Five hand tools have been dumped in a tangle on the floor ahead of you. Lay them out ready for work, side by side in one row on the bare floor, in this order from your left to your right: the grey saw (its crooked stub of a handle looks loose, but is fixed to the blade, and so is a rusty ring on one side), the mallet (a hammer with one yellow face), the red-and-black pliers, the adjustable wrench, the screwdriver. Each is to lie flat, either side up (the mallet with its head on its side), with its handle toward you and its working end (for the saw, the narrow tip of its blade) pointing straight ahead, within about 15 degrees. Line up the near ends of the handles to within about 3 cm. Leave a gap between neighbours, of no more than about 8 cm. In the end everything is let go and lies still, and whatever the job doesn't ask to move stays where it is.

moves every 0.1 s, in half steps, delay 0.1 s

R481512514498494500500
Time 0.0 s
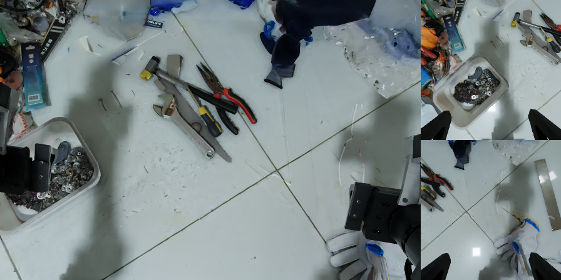C576 R564650270510587548598500481092 L429650290507589545599500484092

R465526528498488500500
R433548552496478500490
R420564572494474501490
R409572587496474500488
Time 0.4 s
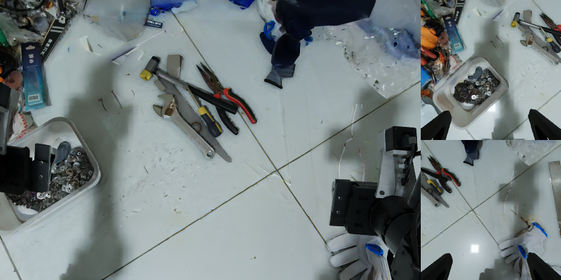C576 R555655274503589546600500492085 L429650290507589545599500484092

R410572593498474498492
R410570595500476498489
R408566597500474498492
R408568597500474498489
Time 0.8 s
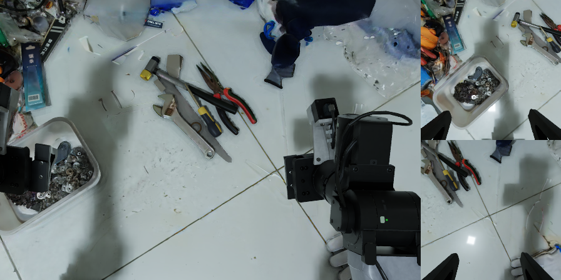C576 R538668286495591541599501512071 L429650290507589545599500484092

R406570595500472498493
R404564595502472498489
R401554600506470499492
R397548602508466499489
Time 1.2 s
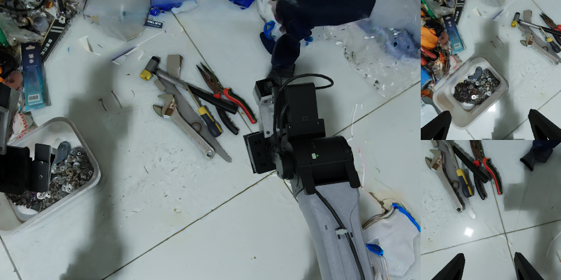C576 R522683297489594533596501527057 L429650290507589545599500484092

R397550600506464499493
R400562598506466499493
R404574592506466499500
R427576565504472500500
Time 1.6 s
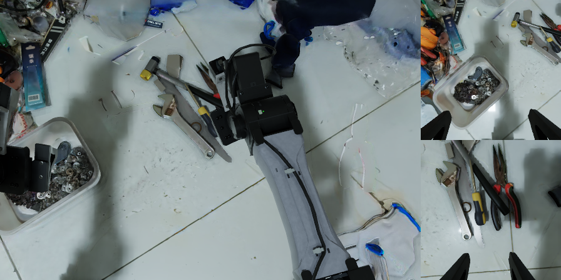C576 R507694312486594531590500543046 L429650290507589545599500484092

R444570543502478502500
R466538524502486504500
R476510519505490506500
R481498512505492506500
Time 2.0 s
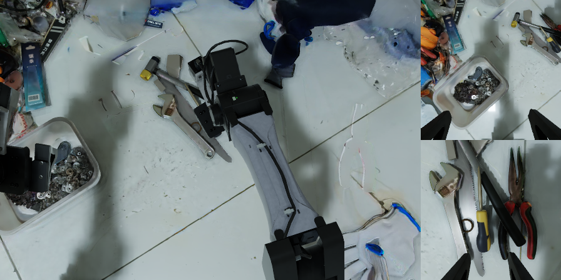C576 R501706317485595528586498550045 L429650290507589545599500484092

R481496508503492506500
R483498508501494506500
R483498506501494506500
R485498506500496504500
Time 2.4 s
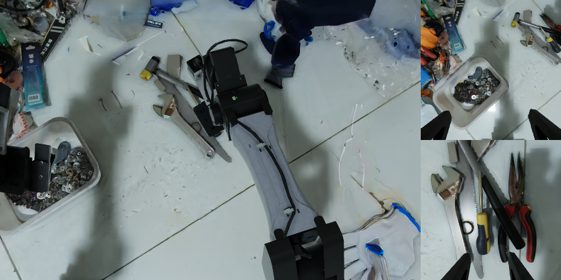C576 R500705318484594530586498551045 L429650290507589545599500484092

R488502501
R492502501
hold
hold
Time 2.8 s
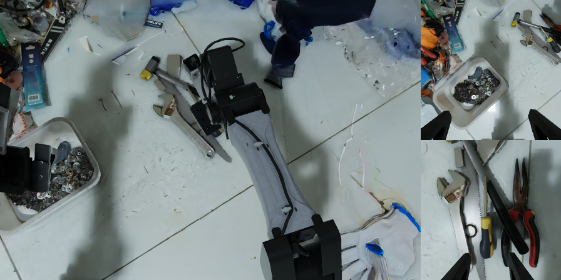C576 R498705318482594529585500553045 L429650290507589545599500484092

hold
hold
hold
R504502498
R504502498
R504502498
hold
R504502498
R504502498
hold
R504502498
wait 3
R491520511506500501500
R483536524513502505500
R482558520510502503495
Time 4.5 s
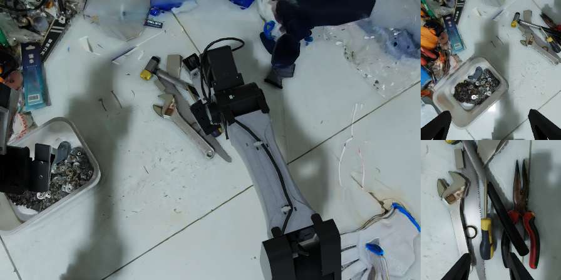C576 R498706319482594530585499553045 L429650290507589545599500484092

R483568512506502501495
R485566508
R488564503500504500500
R494550501498504498500
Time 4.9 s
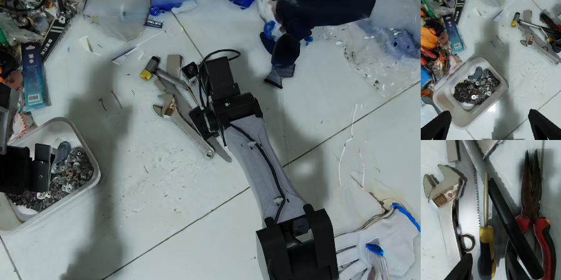C576 R496716319481593531584499554041 L429650290507589545599500484092

R496540498496504498500
R498528496
R498520496
R496516498
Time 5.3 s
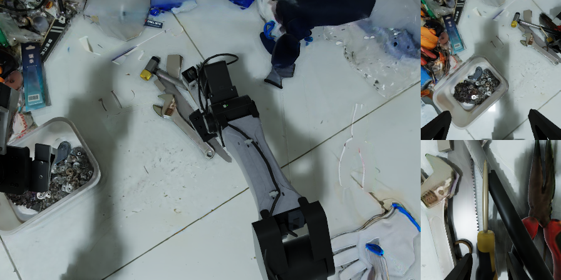C576 R496720318482594529584500553041 L429650290507589545599500484092

R496514500
R496514500
R496514500
R498512498
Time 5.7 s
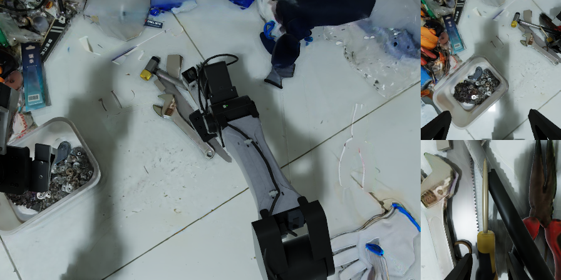C576 R496721318482594529585500553041 L429650290507589545599500484092

R498508498
hold
hold
R504500502
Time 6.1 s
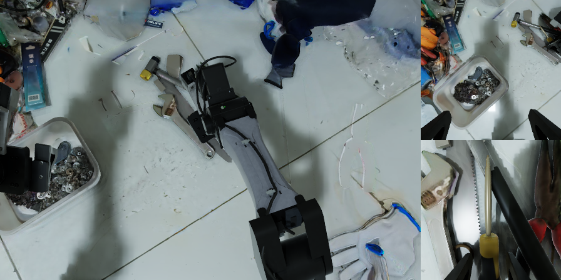C576 R495722318482594529585501552041 L429650290507589545599500484092

hold
R502500500500500498460
R502500500500500500460
R502500500500500500476
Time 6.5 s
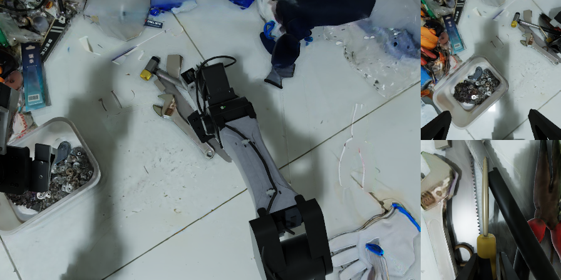C576 R495722318482594529585500552025 L429650290507589545599500484092

R502500500500500500476
R502500500500500500476
R500480502
R499460506504500502490
R499438506
R499416506
R500402504502500500490
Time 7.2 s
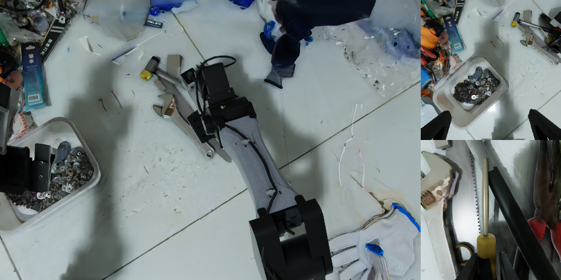C576 R495721318482594528585500552025 L429650290507589545599500484092

R502394500
R503414494
R505434489
R503442490
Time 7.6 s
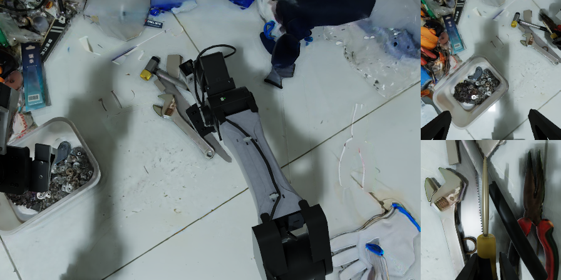C576 R495715319482595528585501552025 L429650290507589545599500484092

R502440498
R500438502506500501490
R498442504508500503490
R498454504508500503490
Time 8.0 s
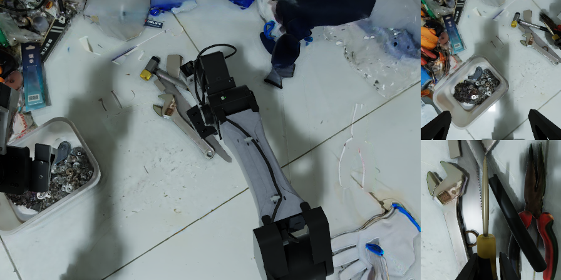C576 R496712318483595526585501552025 L429650290507589545599500484092

R500476500
hold
R500514498
R500514500
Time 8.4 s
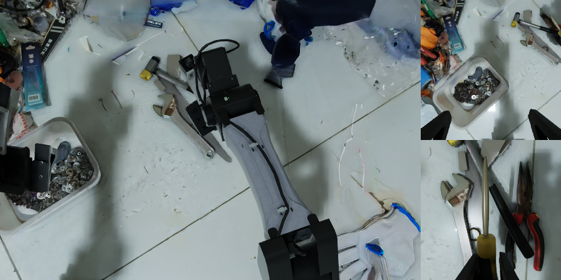C576 R496705318482594530585500552025 L429650290507589545599500484092

R498512500
R500512502
R498512502
R498512500
R500512500
R500512500
R498512500
R500512502
R498510500
R500508502
hold
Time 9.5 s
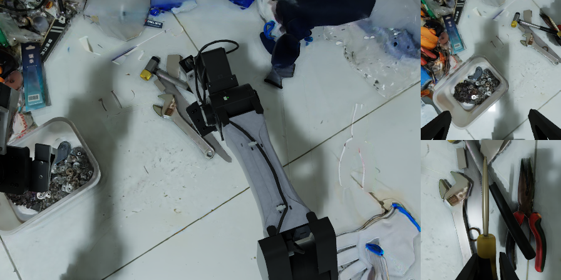C576 R496707318482594529585500552025 L429650290507589545599500484092

hold
hold
R512488481500506500490
R524476459498510498490
R549468416496520496490
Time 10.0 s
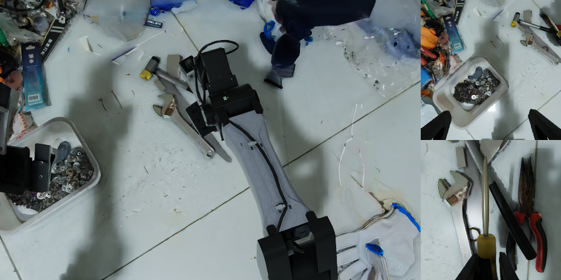C576 R496708317483595528586500551025 L429650290507589545599500484092

R568444388498530496490
R580436372502536498490
R584444374504540498490
R590470371500542498490
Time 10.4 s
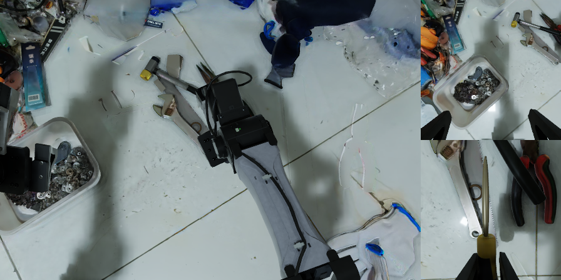C576 R505705298489597523591501541025 L429650290507589545599500484092

R596488370498546496490
R596492368498546496490
R593490367498546496490
R593490363496544498490
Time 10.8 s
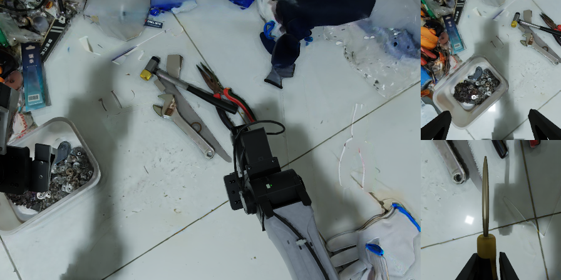C576 R518704277495598521598500522025 L429650290507589545599500484092

R596498354492544497490
R596504350488544497490
R593508348488542497490
R575532383492534497490
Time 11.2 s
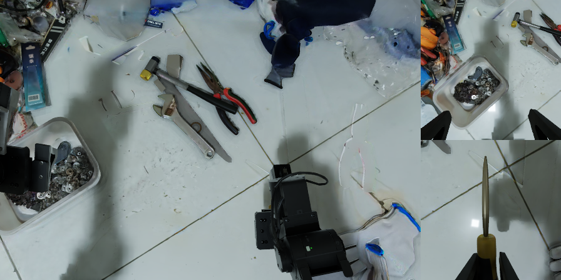C576 R532702259499597523600501500025 L429650290507589545599500484092

R557558413496524498490
R530578448496512498490
R515582476
R506566495
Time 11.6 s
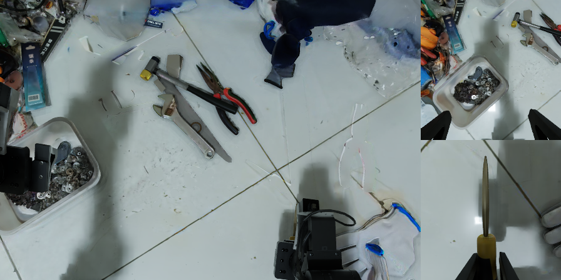C576 R541711245503598517599500485025 L429650290507589545599500484092

R504558500506500499490
R506548495502500500490
R505542493500500498490
R504536485498498498490
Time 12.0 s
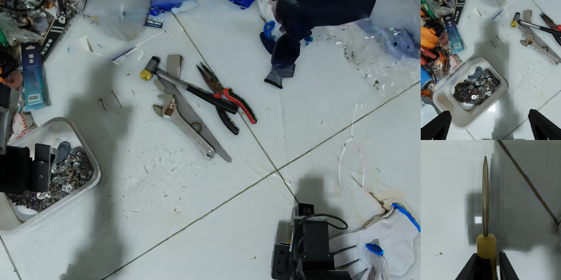C576 R541720244503599517599500485025 L429650290507589545599500484092

R505534477494498499490
R505524477
R504516483
R504514485
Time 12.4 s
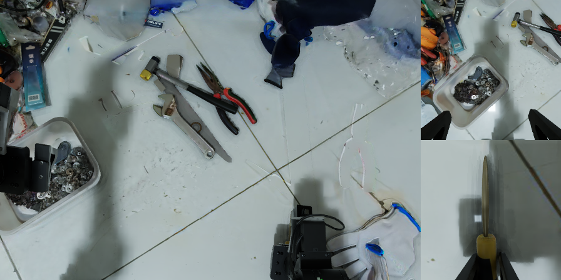C576 R541723243503599515599500485025 L429650290507589545599500484092

R504514483
R504514483
R504514483
R504514483
R504514483
R504514483498498498530
R504514483498498498530
R504512485498498498525
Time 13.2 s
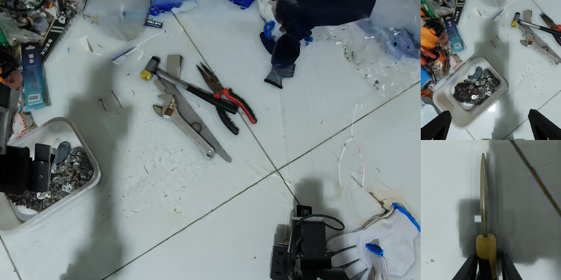C576 R541724242503599515599500485041 L429650290507589545599500484092

R500500500500500500500
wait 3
R499476508504500500500
R500452514506500499500
R500424514506500499500
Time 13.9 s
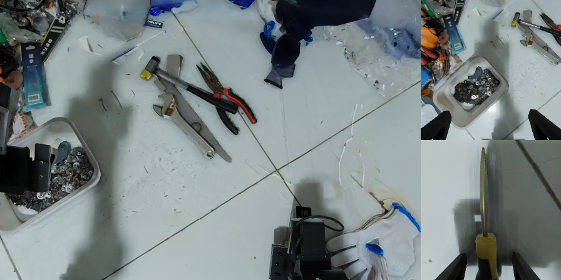C576 R541724242502599515599500485054 L429650290507589545599500484092

R501404512506500499500
R496386498500498500500
R492376485490496499500
R461400512487484495500
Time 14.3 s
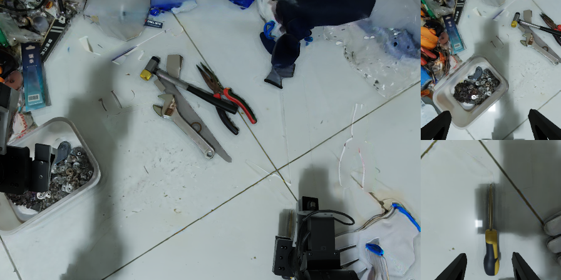C576 R541709248502598521599501486054 L429650290507589545599500484092

R432432542485472494500
R413472568485466490500
R413486588491468489500
R413482605501468490496
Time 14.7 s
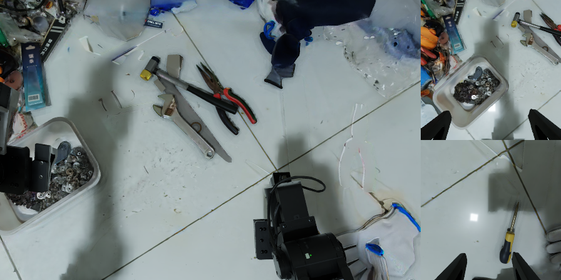C576 R528700256501599515600498504054 L429650290507589545599500484092

R411472619509466491500
R408474625511464493500
R406478626511460491500
R406478626511456491500
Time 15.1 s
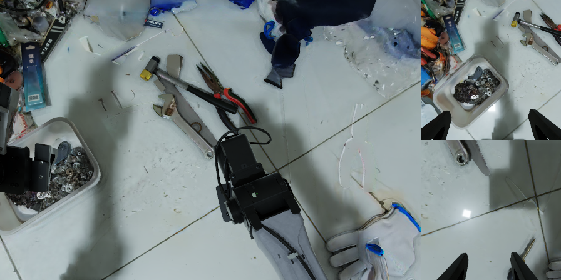C576 R513699274503599515597494522051 L429650290507589545599500484092

R405478624509454491500
R407480617507452489495
R410484609505452487495
R413506601505452487500
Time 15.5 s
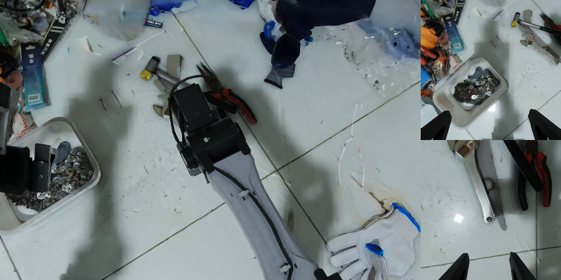C576 R495697298500597524590490542047 L429650290507589545599500484092

R416526594503454488500
R444552559496462486500
R467566530492470485500
R494548497490480487500
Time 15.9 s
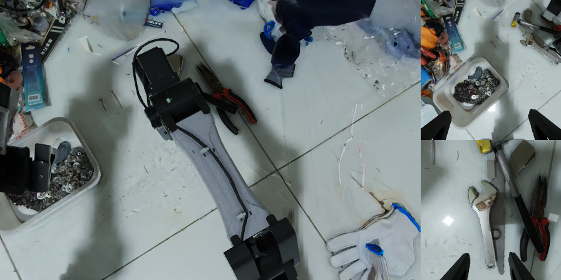C576 R481702315497596528580486558046 L429650290507589545599500484092

R497518494495488491500
R497496494499492494500
R497494494500494496500
R497494494
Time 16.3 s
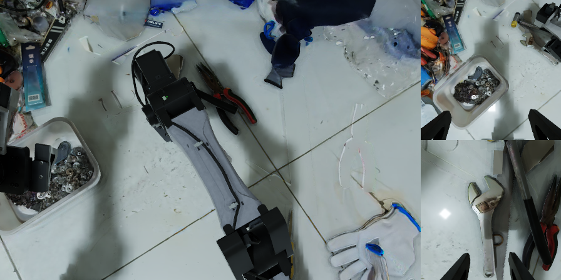C576 R481707314499597525577485562046 L429650290507589545599500484092

R497494494
R497494494
R497494494
R502498496
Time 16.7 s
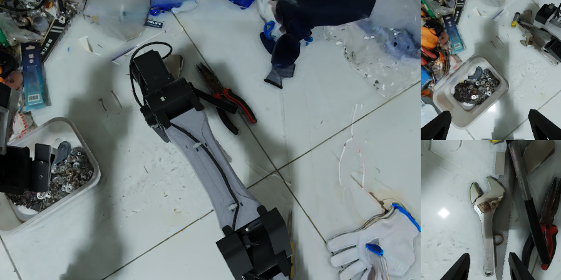C576 R481706314499597525575484564046 L429650290507589545599500484092

R502502498
R504504500
hold
hold
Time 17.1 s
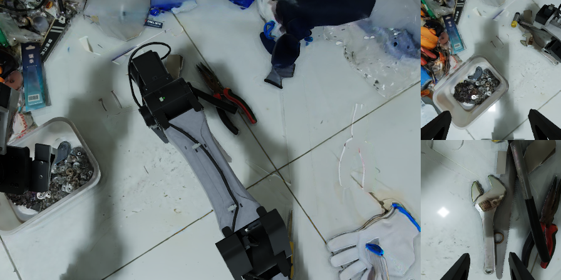C576 R481706314500597525575484564046 L429650290507589545599500484092

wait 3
R494522521506500503500
R486542540513500509500
R490568533511500507500
R493584525506500503500
R500576516502500502500
R502564516502500502500
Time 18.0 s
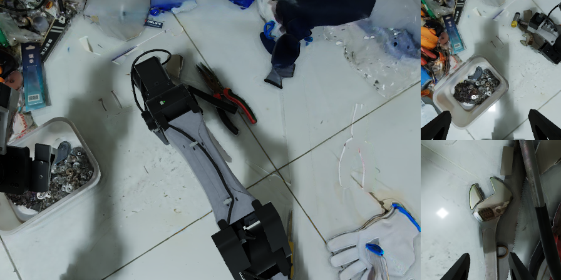C576 R480715315499597525574483565046 L429650290507589545599500484092

R505548507500500502500
R508540503498502500500
R508530503
R507522505
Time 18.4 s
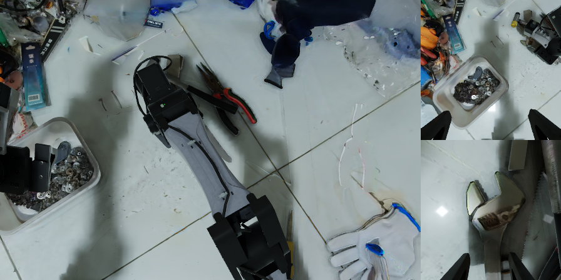C576 R480721314500597524574484565046 L429650290507589545599500484092

R507518505
R507516505
R507516505
R507516505
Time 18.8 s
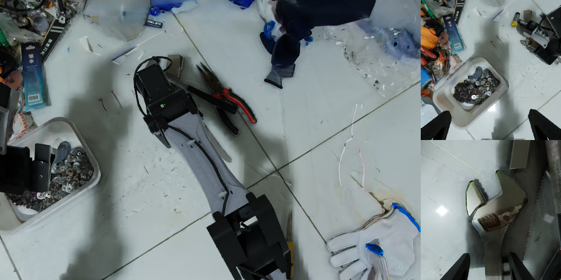C576 R481722314501597524574484565046 L429650290507589545599500484092

R505510506
R501504506
R496502504
R496504498
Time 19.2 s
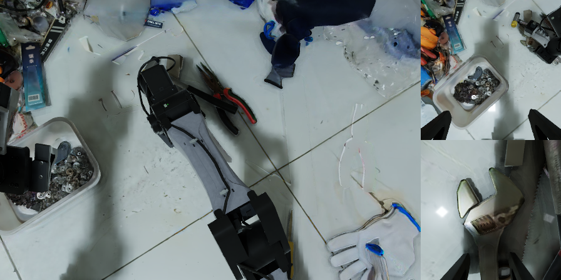C576 R482723315500597524575483565046 L429650290507589545599500484092

R498504498
hold
R498502496
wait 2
R500502498500498500460
R500502498500498500460
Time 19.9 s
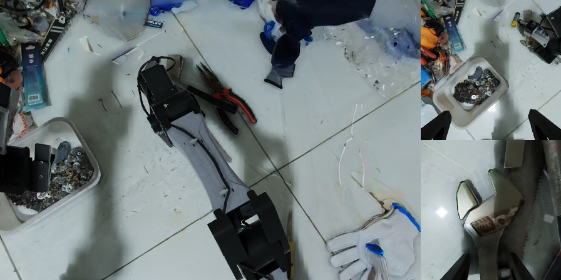C576 R481724315500597524575484565035 L429650290507589545599500484092

R500498500500500500477
R500498500500500500478
R500498500500500500478
R500498500500500500478
R495478509504500502490
R490456517509500505490
R490434517509500505490
R490412517509500505490
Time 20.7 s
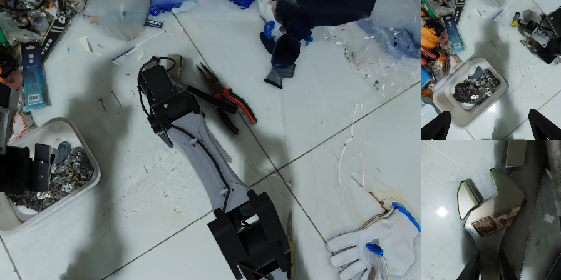C576 R481724315500597524575484565023 L429650290507589545599500484092

R495400507504500502490
R503404492498500498490
R506432485494500497490
R508460481494500497490
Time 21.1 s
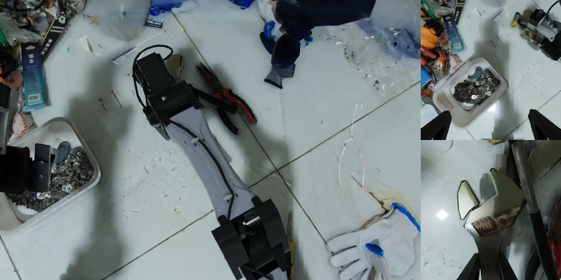C576 R480713317499596526575483564023 L429650290507589545599500484092

R506476485
R503478490
R499476494
R500476498
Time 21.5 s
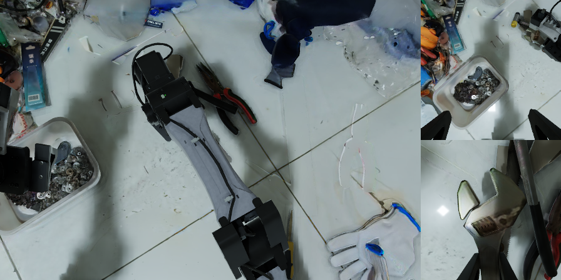C576 R481712315501597523574484565023 L429650290507589545599500484092

R498474500
R496476504
R494478505
R496482504
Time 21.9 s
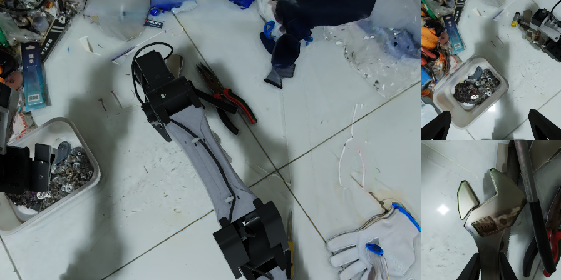C576 R482711315501597523574484565023 L429650290507589545599500484092

R498488502
R500490502
R498490502
R498492502
R500492502
R500492502
R500492500
R498492500
R500492500
R500492500
R500494500
R500494500
R500494500
R500494500
R500494500
R512480483500506502490
R526464467500514502490
R552456430499530506490
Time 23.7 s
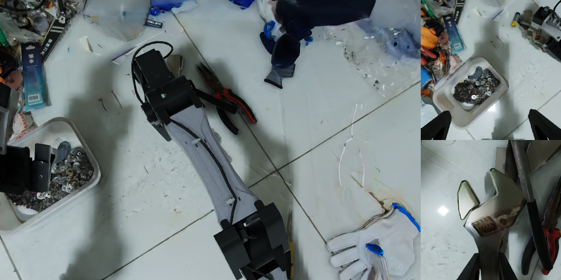C576 R482709314501597523575484564023 L429650290507589545599500484092

R570458409499542508490
R586480394499554510490
R591500399501562512490
R591520401504566514490
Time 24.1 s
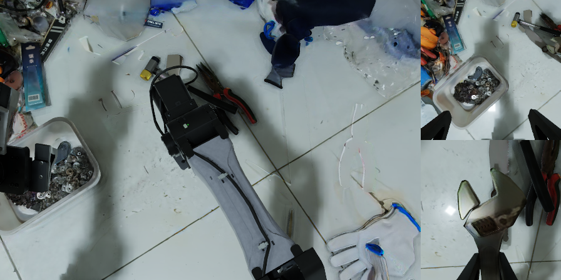C576 R494699296503598520585487551023 L429650290507589545599500484092

R589528401504568514490
R587528401504568516490
R585522402506566515490
R582522410510566517490
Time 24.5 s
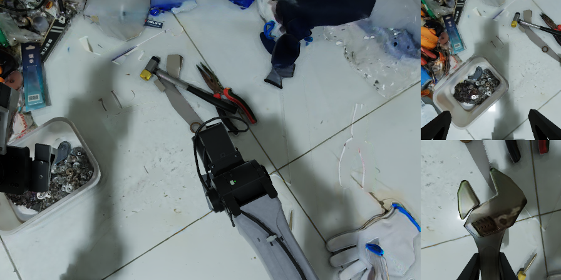C576 R511700276505598519597491522023 L429650290507589545599500484092

R579524416512564519490
R553550452514552517490
R530574484514538515490
R507596507509522509490
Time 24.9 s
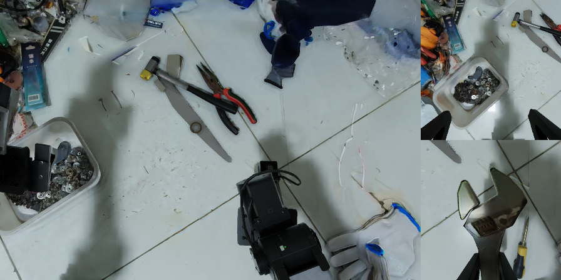C576 R524701262504597525600498493023 L429650290507589545599500484092

R500602516505514507490
R498586514502508504490
R497580510498506502490
R500572504494506501490
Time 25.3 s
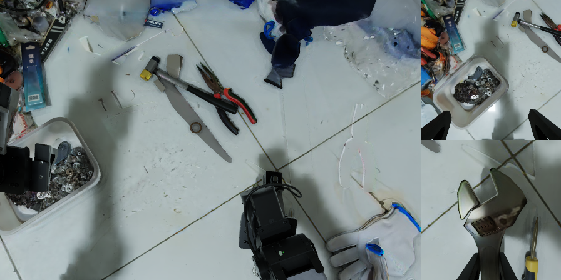C576 R525712261503596526599500488023 L429650290507589545599500484092

R502566498492506501490
R503560492490504499490
R506558485488504499490
R506550485488504499490
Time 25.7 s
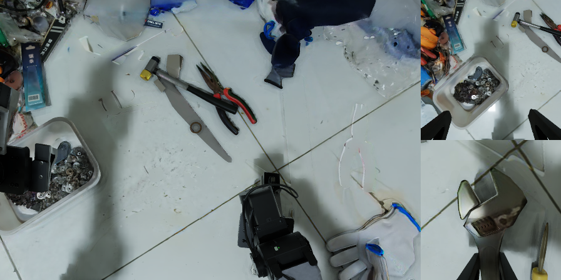C576 R525718260504597525599499487023 L429650290507589545599500484092

R507544487490504499490
R505538491492504499490
R503536492492504499490
R505536489492504499490
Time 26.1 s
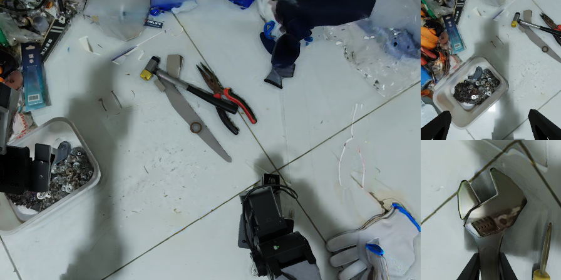C576 R526719260504597524599499487023 L429650290507589545599500484092

R505536489492504499490
R505530489492504499490
R502516496
R498506502
